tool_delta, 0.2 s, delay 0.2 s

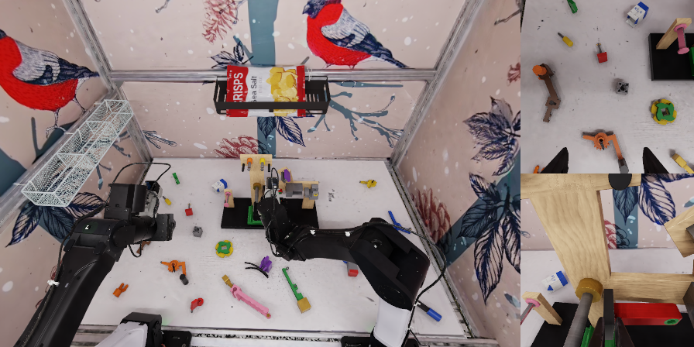R 4 640 522, -15 25 96, 98 13 12, 8. L -286 589 378, 3 80 60, 100 -1 -3, 59. Camera 802, -1 72 70, 100 2 0

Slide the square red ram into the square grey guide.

R508503493501502503492 L500500500500500500500
